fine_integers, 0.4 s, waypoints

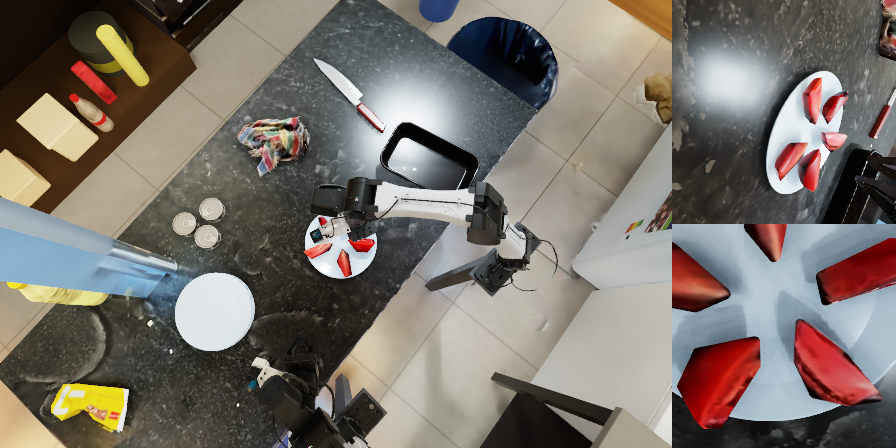R 345 -63 109, -1 -1 -100, 93 -36 -1, 37. L 233 225 163, 58 -50 -65, 51 -40 76, 19. Camera 213 137 1143, 16 -16 -97, -71 -71 0
34451,-6336,10895,25857,17833,-154,3687,23348,22490,16269,20896,9914,4354,1912

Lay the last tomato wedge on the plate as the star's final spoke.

32060,-15294,14019,25762,18053,313,3712,23334,22475,16264,20896,9892,4337,1982
